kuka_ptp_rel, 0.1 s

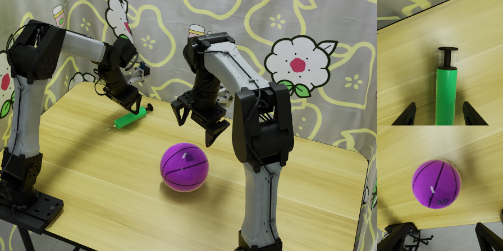R joints 43 100 98 -83 -8 63, 232 -66 203, -2 17 -99, -35 -92 -15, 91. L joints -7 113 78 -36 5 13, 431 241 49, 30 -12 -95, -37 -93 0, 62. Camera -552 -379 907, 72 30 -63, 40 -92 1

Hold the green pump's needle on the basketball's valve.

R: GRIP(89.4)
L: PTP_REL {A1 -0.38, A2 1.86, A3 4.29, A4 -4.46, A5 -0.47, A6 0.03}
L: GRIP(61.8)
